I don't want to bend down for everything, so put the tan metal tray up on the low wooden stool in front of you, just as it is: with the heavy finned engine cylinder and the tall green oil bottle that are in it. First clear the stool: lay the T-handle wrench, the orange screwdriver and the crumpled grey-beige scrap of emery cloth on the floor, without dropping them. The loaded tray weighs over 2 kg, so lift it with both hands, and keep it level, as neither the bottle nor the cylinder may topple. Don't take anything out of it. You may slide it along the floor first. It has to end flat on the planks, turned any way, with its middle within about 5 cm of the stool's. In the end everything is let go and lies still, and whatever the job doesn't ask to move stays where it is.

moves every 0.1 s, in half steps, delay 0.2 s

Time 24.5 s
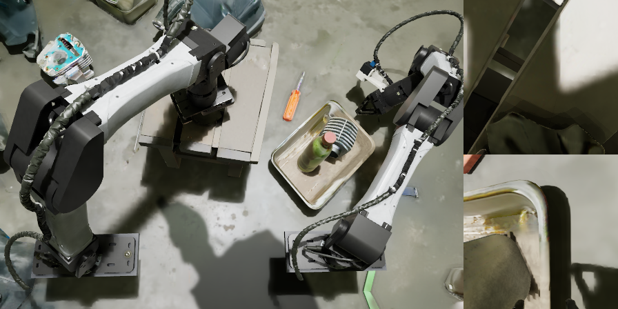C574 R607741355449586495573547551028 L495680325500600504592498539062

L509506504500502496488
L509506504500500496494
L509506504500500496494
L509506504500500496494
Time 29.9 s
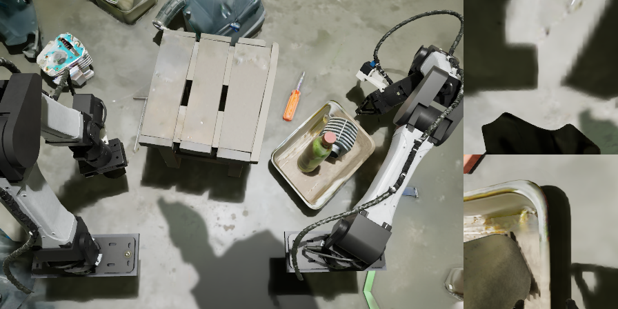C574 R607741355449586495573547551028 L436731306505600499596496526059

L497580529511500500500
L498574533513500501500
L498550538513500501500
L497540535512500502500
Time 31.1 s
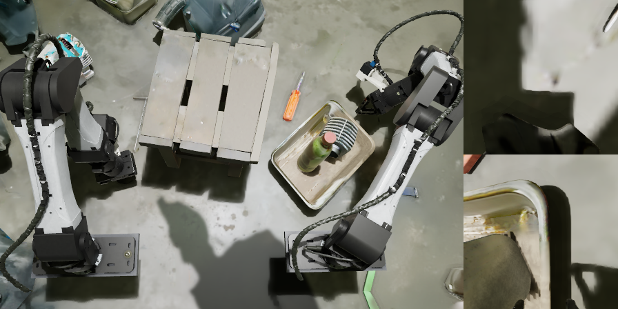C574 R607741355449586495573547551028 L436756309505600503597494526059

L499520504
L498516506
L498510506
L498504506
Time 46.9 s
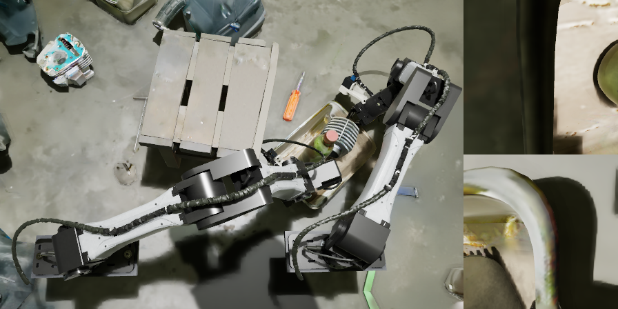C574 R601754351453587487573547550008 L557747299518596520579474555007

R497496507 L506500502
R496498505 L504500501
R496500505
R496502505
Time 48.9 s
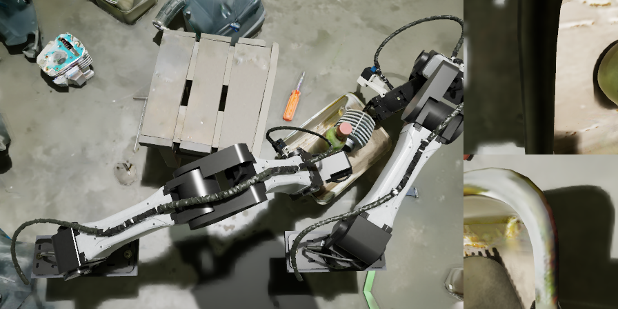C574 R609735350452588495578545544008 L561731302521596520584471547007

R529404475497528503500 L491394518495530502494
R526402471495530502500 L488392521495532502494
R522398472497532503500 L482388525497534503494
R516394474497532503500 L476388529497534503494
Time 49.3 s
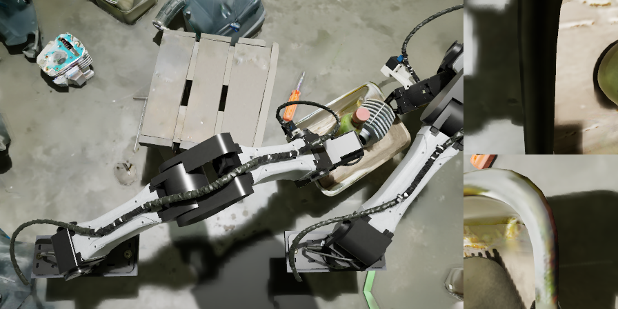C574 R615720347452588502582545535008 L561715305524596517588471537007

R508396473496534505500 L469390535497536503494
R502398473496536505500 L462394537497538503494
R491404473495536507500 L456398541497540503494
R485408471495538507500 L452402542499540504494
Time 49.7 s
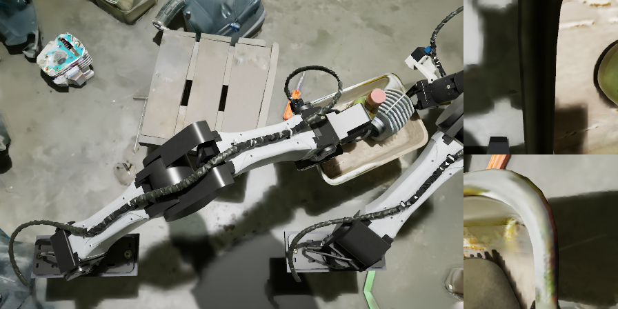C574 R619701344454588511588543521008 L559696311526596513593471522007

R476410474497536507500 L447406544499540504494
R469412475497536507500 L442410544499540504494
R461416479497536507500 L438414545499540502494
R453420482499534508500 L435418548499538502494
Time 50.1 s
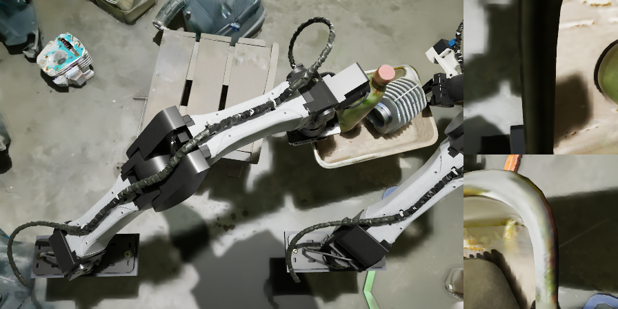C574 R617687340457588519590543505008 L553682318527596507596472506007

R447430486499532508500 L432430544499534502494
R443438491502530507500 L430438542499532502494
R444456500502524507500 L436454538500526500494
R448470508503518508500 L443468532502520501494
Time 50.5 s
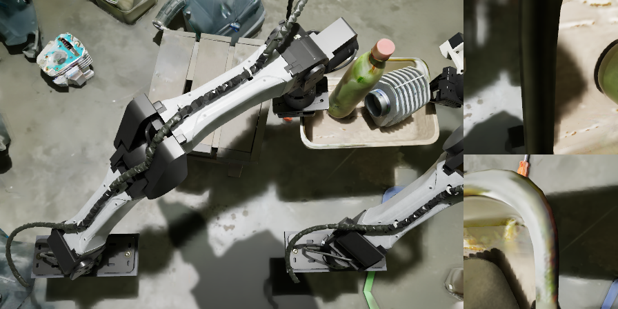C574 R612676336460588524590543492008 L545671323529596503596472492007

R456480513504514506500 L453478527502516501494
R468486516504512506500 L465486525502512501494
R475492516505510504500 L472490522503512499494
R479492520505508504500 L478494519503510499494
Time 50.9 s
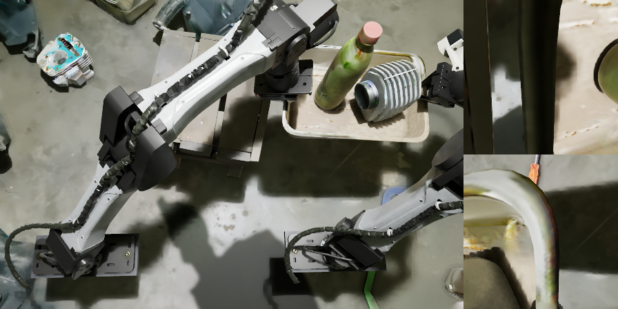C574 R605670334460588526588544485008 L537665327528596500595472485007

R479494520507508503500 L478494517503508499494
R479494520507508503500 L479494516503508499494
R479496520507508503500 L479494516503508499494
R481494521507506503500 L479494516503508499494
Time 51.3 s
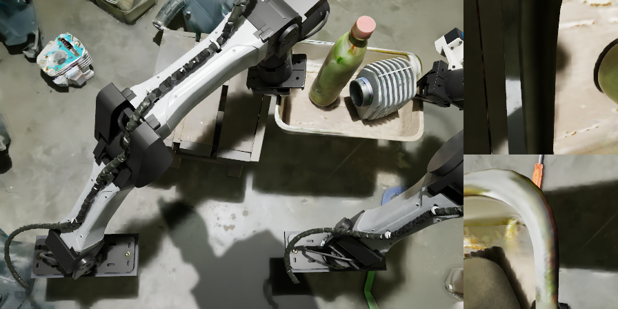C574 R602669334461588527588545483008 L535664328528596499595472483007

R487498523508504501500 L486498514503506499494
R493502525508504501500 L491502513
R497504525508504501500 L496504511
R499504525506504500500 L498504512
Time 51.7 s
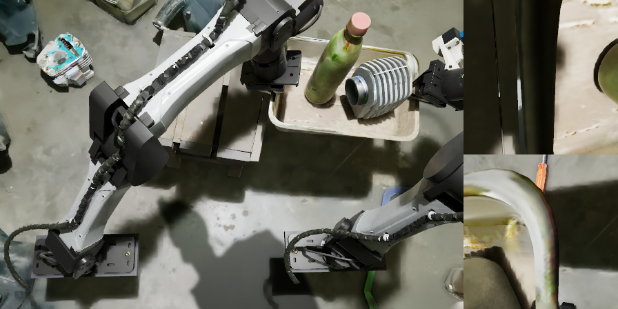C574 R600668334461588528587545482008 L532662329528596499594473482007

R499504525508502501500 L498504510
R499504525508502501500 L498506512
R500504523508502501500 L498504510
R503504520506502500500 L502506507
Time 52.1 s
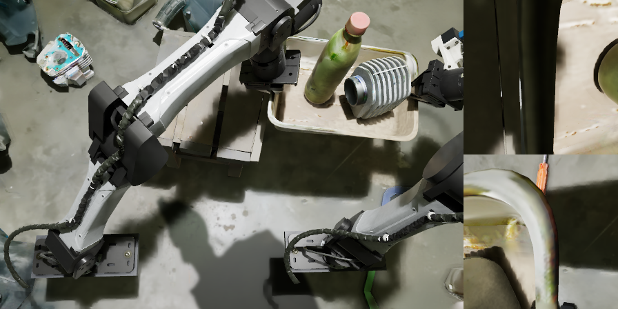C574 R600668334460587528587545482008 L532662329528596499594473481007

R505502515 L504504501
R506502511 L503504497
R505504508 L502502494
R504504506 L503502493
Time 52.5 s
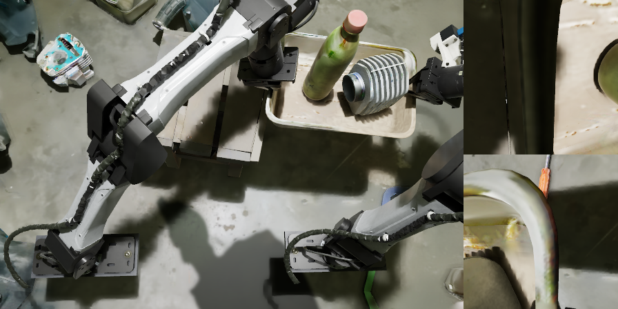C574 R599668336461587530587546482008 L532663331528596501594473480007

R502504505 L502500490
R502504505 L500500489
R503502503 L499500491
R503502503 L499500491
R503502503 L499500491
R503502503 L499500491
R503502503 L498500493
R502502505 L498500495
R502502505 L498500495
R503502503 L498500495
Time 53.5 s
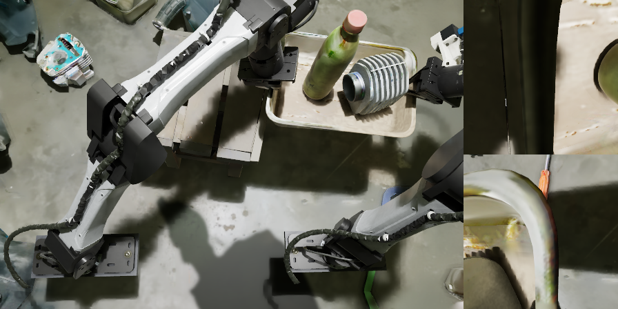C574 R599668336460587530587546482008 L532663332528596501594473480007

R503500503 L500500494
R503498503 L500498496
R503498503 L500498496
R504498501 L500498496
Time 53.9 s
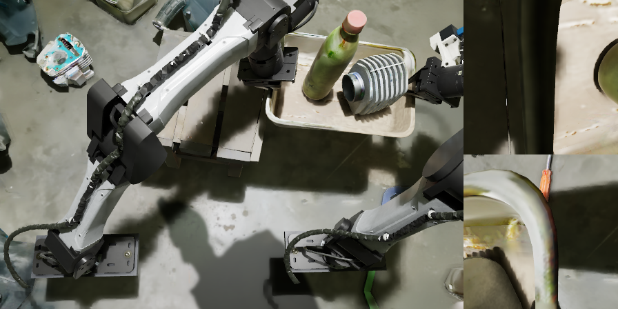C574 R599669336460586530587547482008 L532663331528596501594473481007

R504498501 L500498496
R504498501 L500498496
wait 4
R480492503501504498500 L479494509499504497494
R457486505501508498500 L456488520501508498494
R432484504501510496500 L433486524501512498494
R418480503503512497500 L417482526503514497494
R416480500504512495500 L414482523503514497494
R421484504505512493500 L417488520503512497494
R426490508505512493500 L421494521505512498494
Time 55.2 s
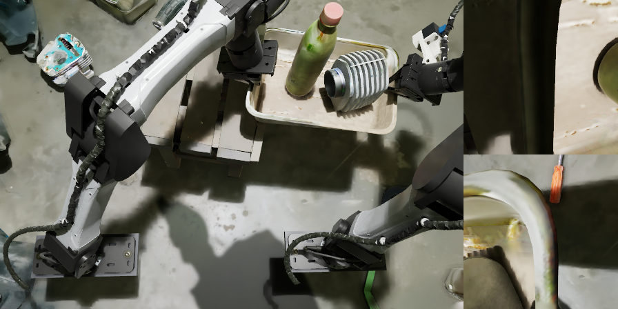C574 R586667337459586529585548479008 L518662334527596498594473479007

R427496511505510491500 L424500520504510495494
R429498511505510491500 L424502520504510495494
R432498515506510490500 L426502521506510496494
R435498518507510488500 L429502522507508494494
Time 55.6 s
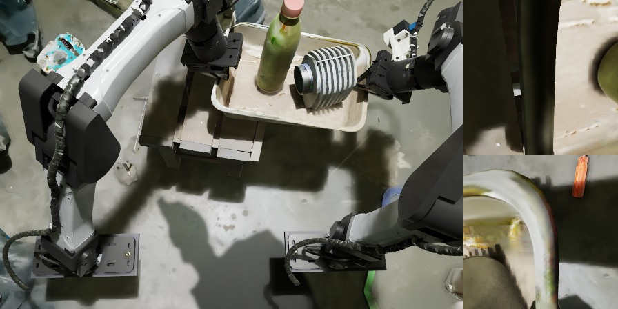C574 R570666337457585529584550478008 L503660335527596496594473478007

R436498521509510487500 L429502522508508495494
R438500523510510485500 L431502525508508495494
R439500526511510483500 L431502525509508493494
R439500530513510483500 L432502527511506494494
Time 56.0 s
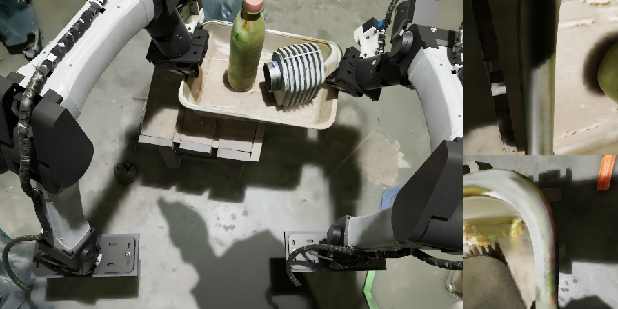C574 R556666338455585527583551477008 L488660336527596495594473479007

R441500531515510482500 L432502527511506494494
R442506533517510483500 L435506529513506494494
R444514539517510483500 L437514531514506492494
R453524538517508483500 L444524528513506494494
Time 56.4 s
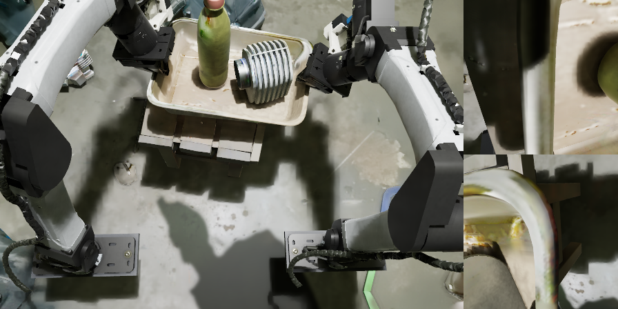C574 R542666339455585526583551478008 L474660337527596495594473479007

R463532541517508483500 L454530530513504494494
R483532543519508484500 L478526530513504494494
R503534542519510484500 L495528530512506496494
R515536540519510484500 L506528530512506496494
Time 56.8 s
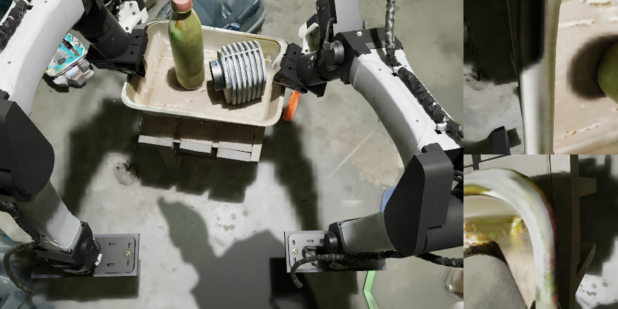C574 R531668339455586525584550479008 L464663337528596496594472480007

R520536538519510484500 L511528528510504495494
R520540538517510483500 L510530525508504495494
R520536531515508482500 L510526519506502496494
R522536528513508482500 L511522515502502494494
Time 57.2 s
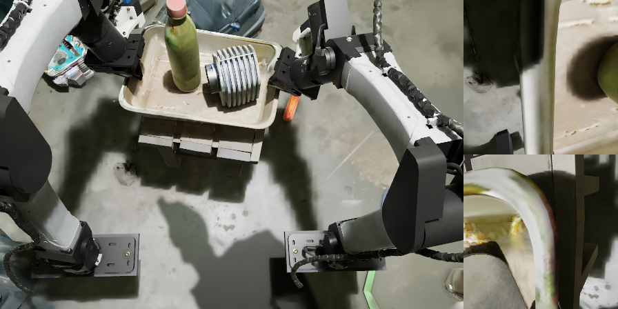C574 R531671339455586525584550478008 L464666337528596496594472479007

R522530528513508482500 L511516515502502494494
R524530526512508481500 L513514511500502494494
R525536525510508480500 L513518509498502493494
R526536523510508480500 L514518508498502493494
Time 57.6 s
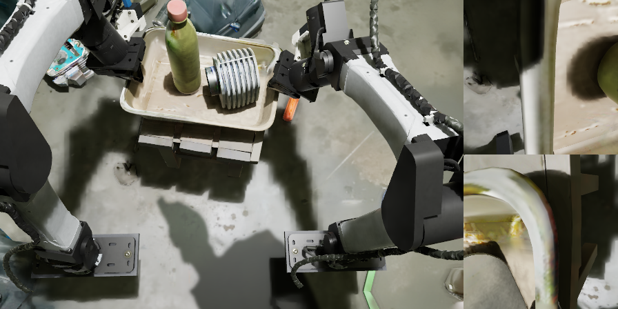C574 R531673339455586525584550478008 L464668337528596496594472479007

R526540521508508479500 L515520506497500492494
R529542520507508477500 L516522504495500492494
R529540520509510478500 L515518506495500492494
R528538522509510478500 L517518506495502492494
R528538522509510478500 L517518506495502490494
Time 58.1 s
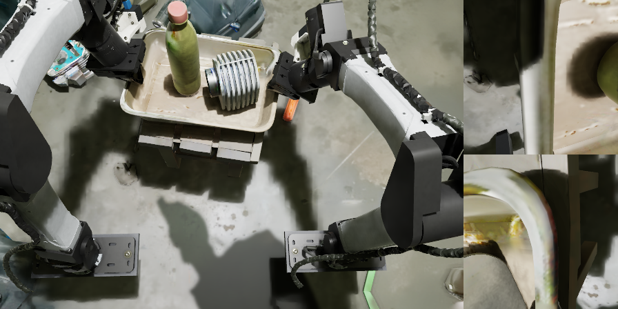C574 R531674339455586524584550478008 L463668336528596495594472480007

R528538522509510478500 L516518508497502490494
R528538522509510478500 L516518508497502490494
R528538522509510478500 L517518506497502490494
R529536520509508478500 L516518504495500492494
R530534516507508477500 L516518502494500493494
R529534513504508478500 L516516498492500493494
R529532513504508478500 L514514497493500495494
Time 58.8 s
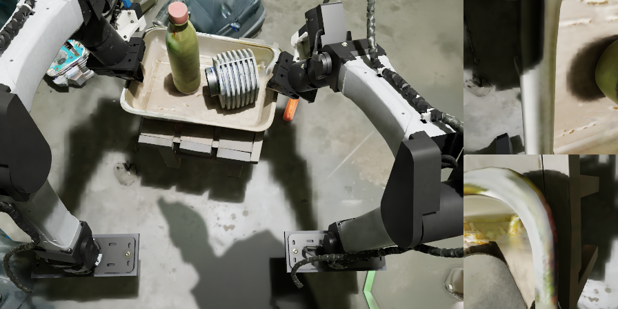C574 R531674340455586526584550478008 L463668338529596497593471479007

R530534511504508478500 L514514497493500495494
R530532511504508478500 L514514497494500498494
R530532511504508478500 L512514496494500498494
R530532511503508480500 L512512496494500498494
